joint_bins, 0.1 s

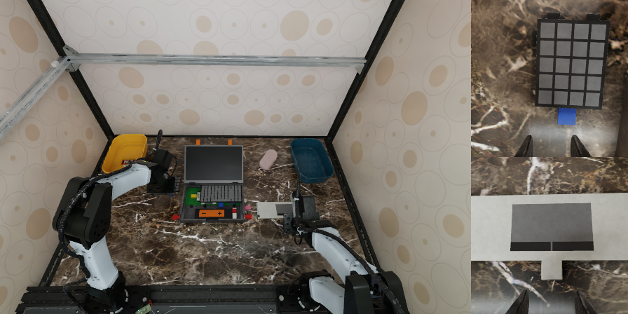R joints 5 62 23 -20 2 4, 250 -289 47, 51 1 -86, 1 -100 -1, 40. L joints -16 107 70 -37 -8 -17, 386 217 47, 29 5 -95, 4 -100 -4, 31. Camera -129 -50 875, 65 -2 -76, -1 -100 2

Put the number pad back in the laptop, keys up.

128 128 128 128 128 128 111 128 128 128 128 128 128 88
